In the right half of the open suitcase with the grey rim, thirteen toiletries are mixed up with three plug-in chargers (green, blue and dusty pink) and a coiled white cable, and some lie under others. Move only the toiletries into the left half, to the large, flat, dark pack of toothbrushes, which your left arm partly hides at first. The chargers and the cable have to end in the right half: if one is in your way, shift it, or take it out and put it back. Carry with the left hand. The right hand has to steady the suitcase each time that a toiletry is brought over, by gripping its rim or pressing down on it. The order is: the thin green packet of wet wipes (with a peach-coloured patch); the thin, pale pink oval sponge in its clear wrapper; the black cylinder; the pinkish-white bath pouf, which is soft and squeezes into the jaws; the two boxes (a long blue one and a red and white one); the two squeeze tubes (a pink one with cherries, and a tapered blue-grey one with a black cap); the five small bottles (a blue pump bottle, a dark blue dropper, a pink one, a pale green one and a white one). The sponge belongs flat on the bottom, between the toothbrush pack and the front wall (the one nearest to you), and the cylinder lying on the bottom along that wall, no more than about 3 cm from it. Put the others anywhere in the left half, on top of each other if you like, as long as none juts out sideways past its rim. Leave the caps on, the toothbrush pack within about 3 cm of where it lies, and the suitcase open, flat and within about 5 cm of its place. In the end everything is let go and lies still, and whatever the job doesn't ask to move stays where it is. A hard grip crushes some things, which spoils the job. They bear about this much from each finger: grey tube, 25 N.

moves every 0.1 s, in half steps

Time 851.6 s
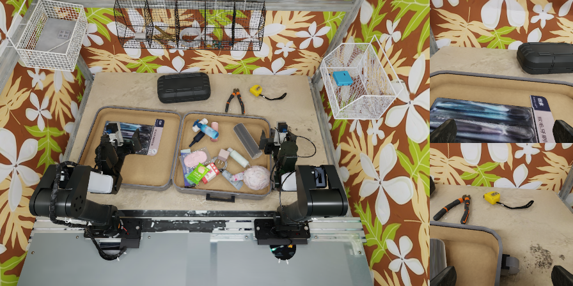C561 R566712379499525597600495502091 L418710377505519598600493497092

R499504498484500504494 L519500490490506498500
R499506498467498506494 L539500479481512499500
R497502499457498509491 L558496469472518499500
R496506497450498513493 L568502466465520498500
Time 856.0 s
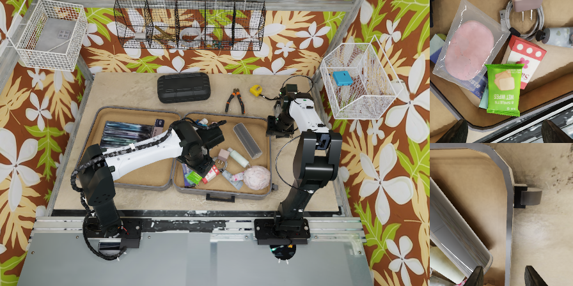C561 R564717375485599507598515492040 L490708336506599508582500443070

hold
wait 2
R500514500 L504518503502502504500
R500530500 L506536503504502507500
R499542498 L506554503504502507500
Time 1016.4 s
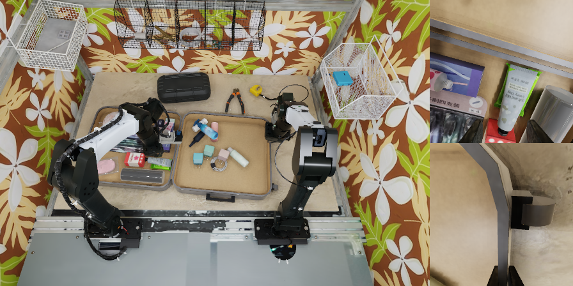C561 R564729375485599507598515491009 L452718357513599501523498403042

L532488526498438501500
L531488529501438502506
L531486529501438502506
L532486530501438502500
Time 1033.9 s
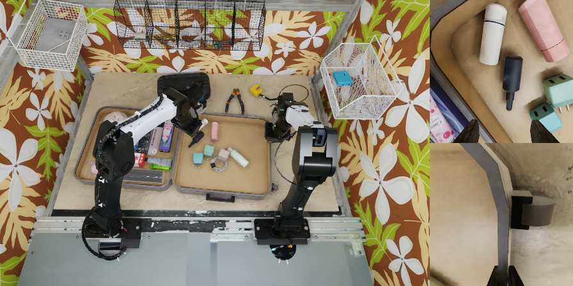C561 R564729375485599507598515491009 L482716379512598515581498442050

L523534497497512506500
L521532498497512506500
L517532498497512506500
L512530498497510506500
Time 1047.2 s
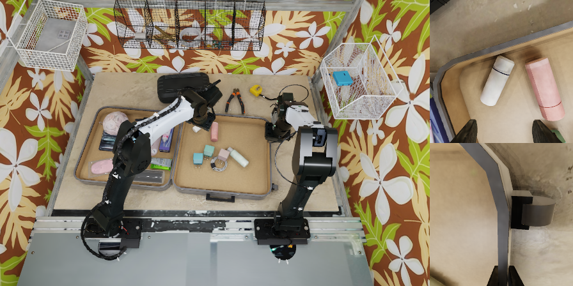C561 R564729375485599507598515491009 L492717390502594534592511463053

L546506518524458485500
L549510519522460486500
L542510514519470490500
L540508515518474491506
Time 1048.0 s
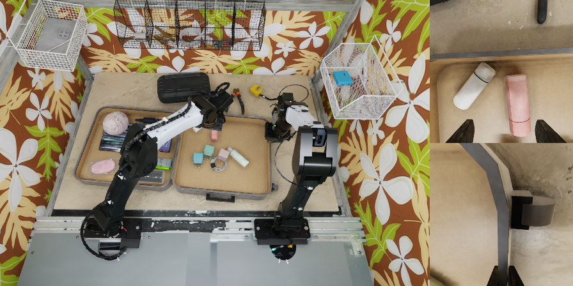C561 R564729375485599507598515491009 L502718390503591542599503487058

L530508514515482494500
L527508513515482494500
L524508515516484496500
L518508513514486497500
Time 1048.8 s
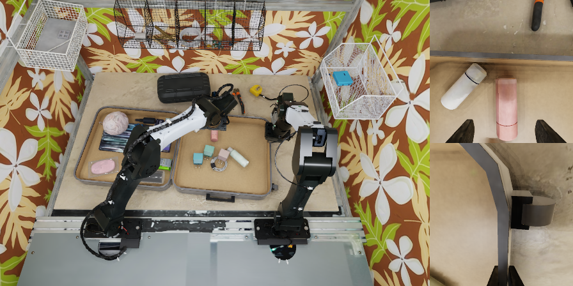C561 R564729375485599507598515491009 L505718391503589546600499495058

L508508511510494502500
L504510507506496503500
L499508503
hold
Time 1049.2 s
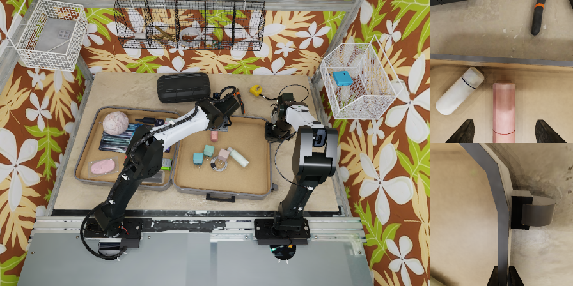C561 R564729375485599507598515491009 L506719392501587549600501497058

L498494501
L500496500
L499496498
L499496498
L499496498
L499496498
L499496498
L499496498
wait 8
L501514497
L503532496
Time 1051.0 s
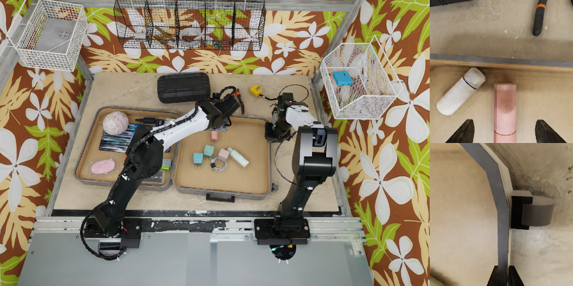C561 R564729375485599507598515491009 L506720392501587549600501497058

L504550498
L507550501
L512542505503502494500
L513530507503502494500
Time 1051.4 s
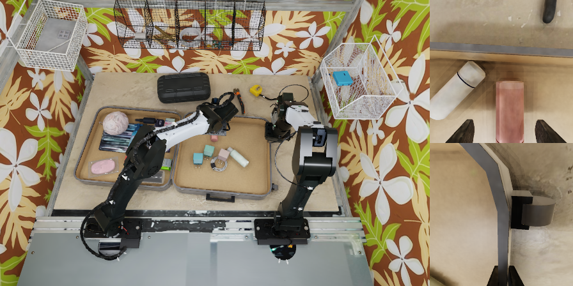C561 R564729375485599507598515491009 L505727391499588548600502497058

L513528507
L513526507
L510532506
L506536503
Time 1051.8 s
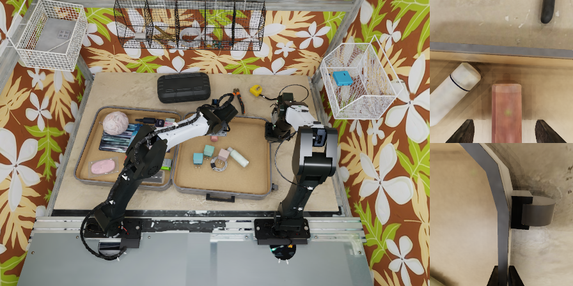C561 R564729375485599507598515491009 L505729391501587550600500497058

L506538503
L504544503
L503548501
L502544499
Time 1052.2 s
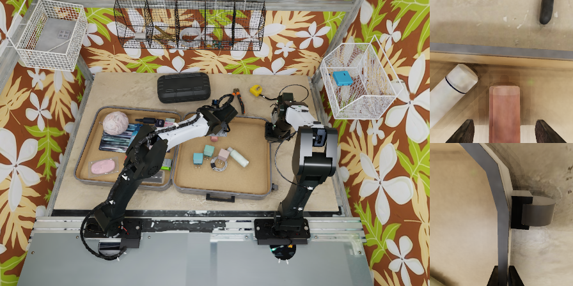C561 R564729375485599507598515491009 L506730392502586551600499497058

L502540499
L502538499
L500538500
L499540498
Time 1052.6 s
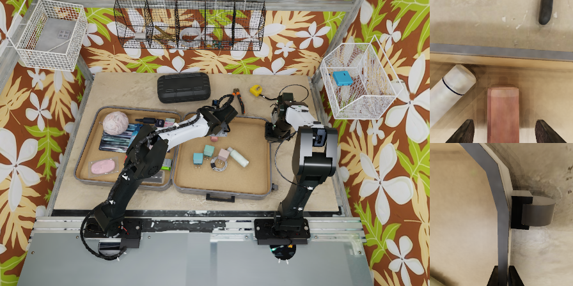C561 R564729375485599507598515491009 L506730392503586551600499497058

L498536496495500503500
L498524496
L500508500
L501496502
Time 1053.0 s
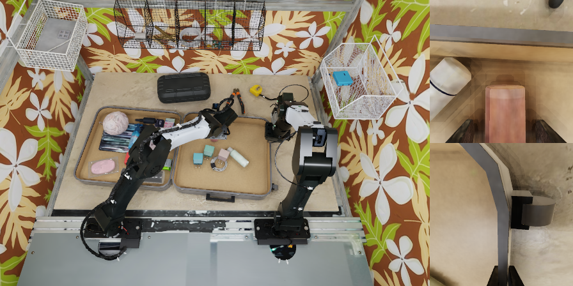C561 R564729375485599507598515491009 L506736391501587549600500496058

L500494504
L499494503
L501494502
L501494502
L501494502
L501494502
L501494502
L501494502
L501494502
L503494501
L503494501
L501494502
L501496502
hold
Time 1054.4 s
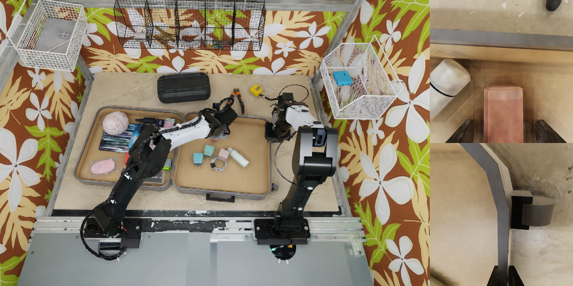C561 R564729375485599507598515491009 L506735392502587549600500496058

hold
L497500499501500502460
L499500498501500502460
L497500499501500502461
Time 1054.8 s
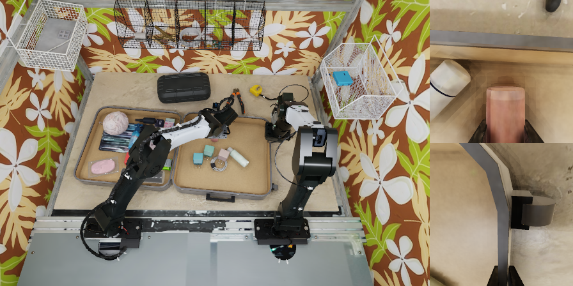C561 R564729375485599507598515491009 L506735392502587549600500496031

L497500499500500500471
L497500499500500500471
L497500499500500500471
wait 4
L498478496
L497454495
L495428491
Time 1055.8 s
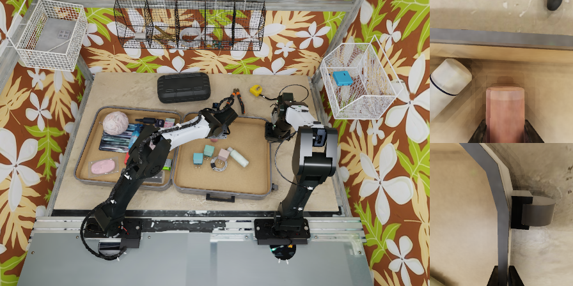C561 R564729375485599507598515491009 L506735391502587549600500496031

L494402492
L483388498
L468384499505502493490
L445404500503502494490
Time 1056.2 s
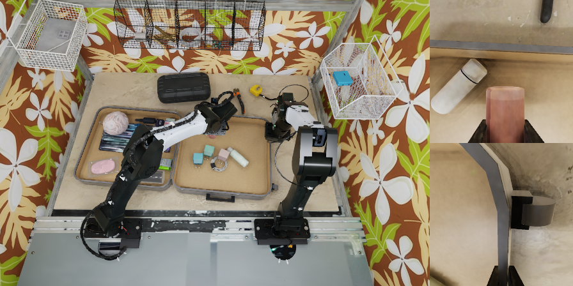C561 R564729375485599507598515491009 L503723389502587548600500496031

L428432500
L413458503497504499490
L417470506
L426472506502508495490
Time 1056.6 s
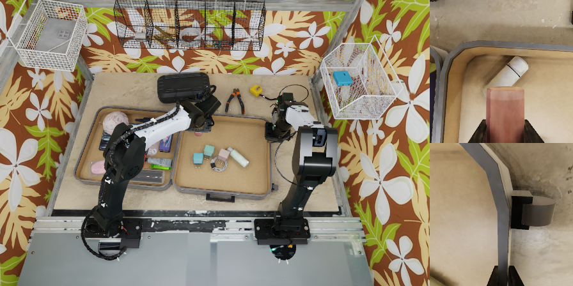C561 R564729375485599507598515491009 L488718388499589545600502497031

L434466508505508493490
L437464509507508492490
L438464515509508491490
L435470514508508494490
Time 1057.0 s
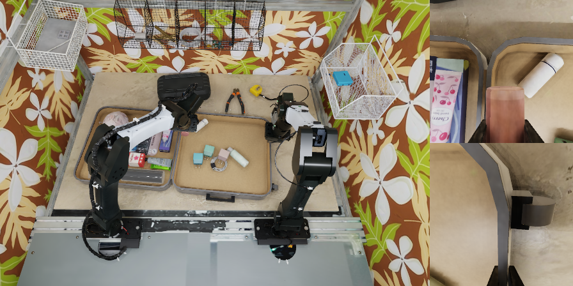C561 R564729375485599507598515491009 L474717388500590544600502496031

L434474513508508494490
L434478513508510494490
L436478512508510494490
L435480514511510494490
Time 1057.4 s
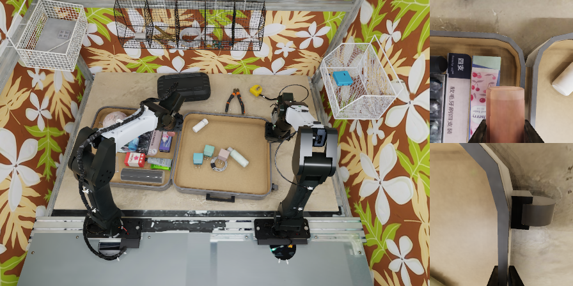C561 R564729375485599507598515491009 L460717387501590544600501496031

L436482516511510494490
L437488513512510496490
L438490515512510496490
L440498516512510496490
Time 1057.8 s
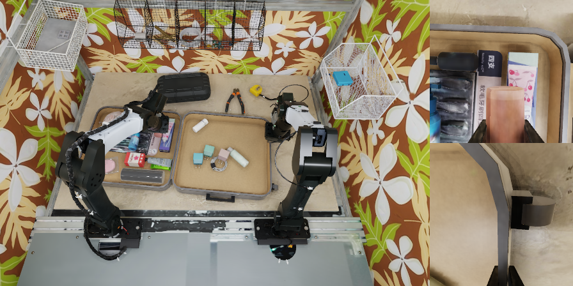C561 R564729375485599507598515491009 L447719387500590544600502495031

L442504519513510495490
L467496520513510495490
L484506522513510495490
L499510523513510495490
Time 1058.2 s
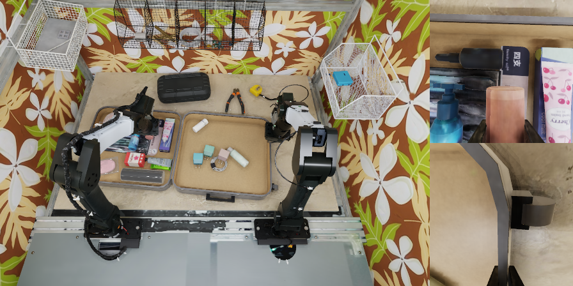C561 R564729375485599507598515491009 L439723387500590544600502495031

L498520522513508495490
L501510520512506496490
L503510523509504495490
L509512525509504495490
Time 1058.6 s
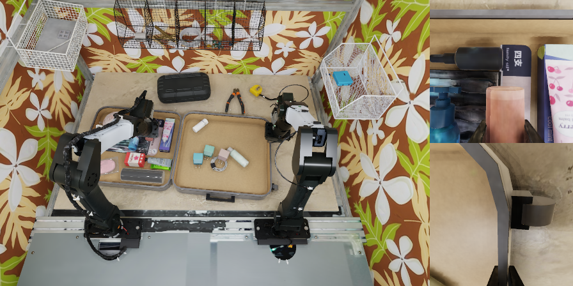C561 R564729375485599507598515491009 L439726387502588547600502492031

L510520519507504496490
L508526514504504495490
L508526514
L508522516
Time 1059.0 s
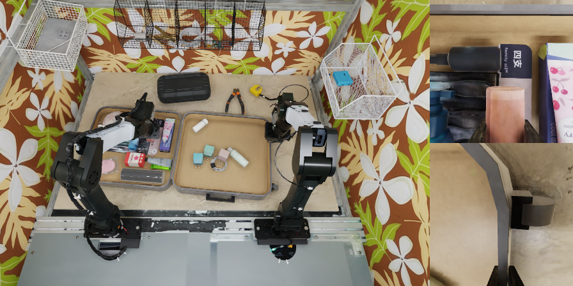C561 R564729375485599507598515491009 L439729387503588547600501492031

L509520518
L508520514
L508516514
L507510512
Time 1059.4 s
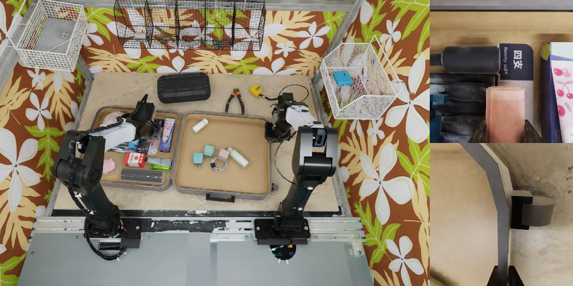C561 R564729375485599507598515491009 L439732388503588548600501492031

L507506512
L507506512
L506506511
L506506511
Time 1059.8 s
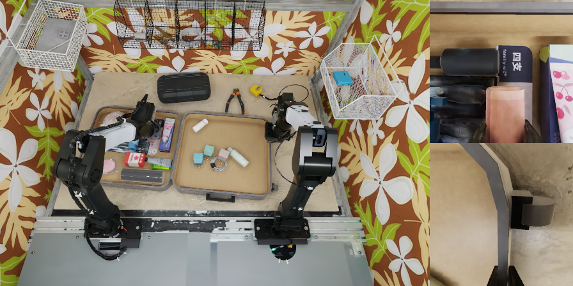C561 R564729375485599507598515491009 L439732388504587548600500492031

L505506509
L504502507
L501498506
L500496504
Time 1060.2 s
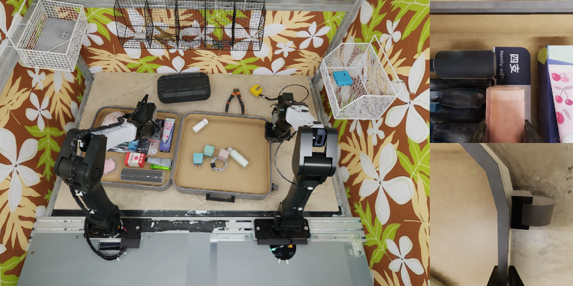C561 R564729375485599507598515491009 L440733389505587549600500490031

L499498503
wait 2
L501498502500500500517
L501498502500500500517
L501498502500500500514
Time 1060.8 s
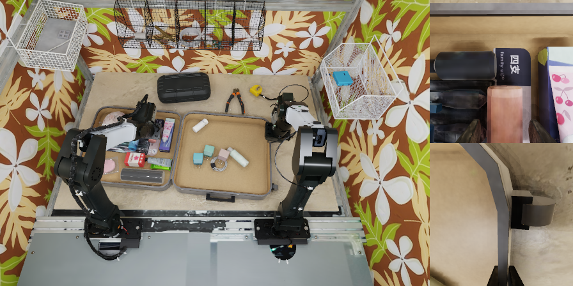C561 R564729375485599507598515491009 L440733389505587549600499490046

hold
hold
hold
L499476494
L500456487
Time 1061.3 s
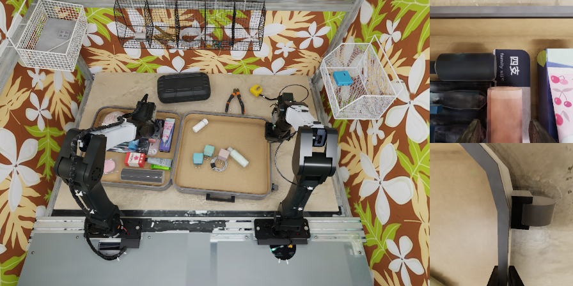C561 R564729375485599507598515491009 L440732389505587549600500490047

L505434475
L510412468
L531410465499494494500
L547424461496488488500
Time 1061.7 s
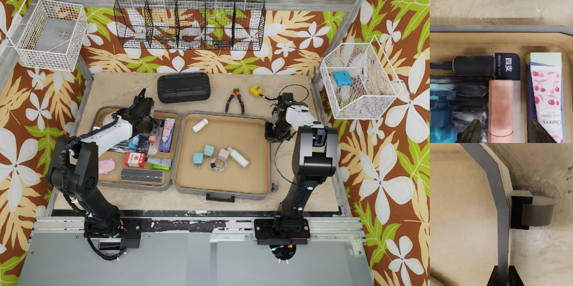C561 R564729375485599507598515491009 L442721387507586550600498491047

L564450454489482483500
L567468448485478481500
L567474448485474481500
L569474452485472481500
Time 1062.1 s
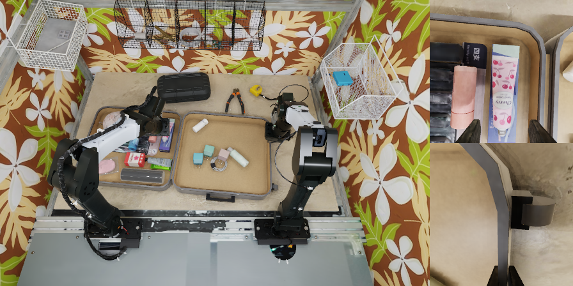C561 R564729375485599507598515491009 L455716382512588546599488497047

L570478456485472481500
L569482459485470481500
L567494460483470482500
L568504457480470484500
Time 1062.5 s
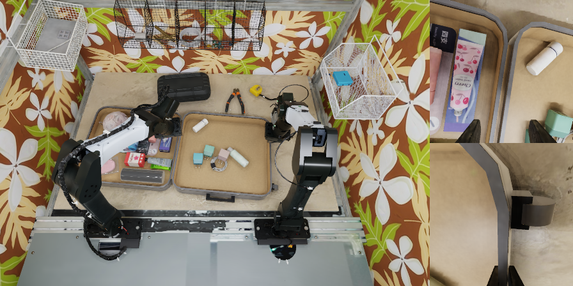C561 R564729375485599507598515491009 L468712378517589543597478507047

L568508457479470486500
L570508456479472486500
L570506456480472488500
L568506457480470488500
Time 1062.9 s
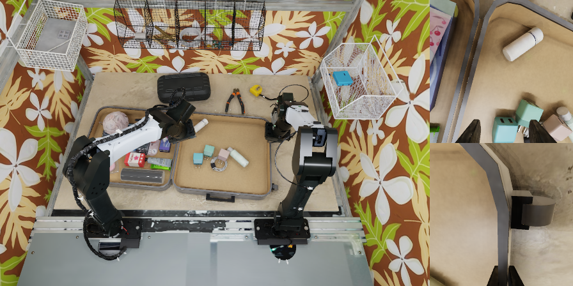C561 R564729375485599507598515491009 L481712373520590538594471519047

L568506457481470490500
L565506456479470491500
L565506456480470492500
L565508456478470493500
